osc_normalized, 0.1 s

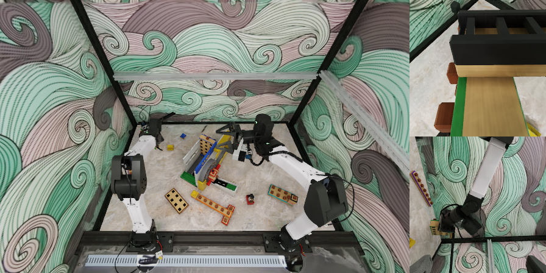R 319 1 344, -10 100 -2, 7 3 100, 88. L 492 378 123, 53 42 -73, 64 -77 2, 43. Camera -116 52 876, 65 1 -76, 0 -100 -1

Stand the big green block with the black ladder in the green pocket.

[0.000, 0.000, 0.000, 0.000, 0.000, 0.000, -0.83, -0.059, -0.032, 0.023, -0.054, 0.035, -0.005, 1.00]
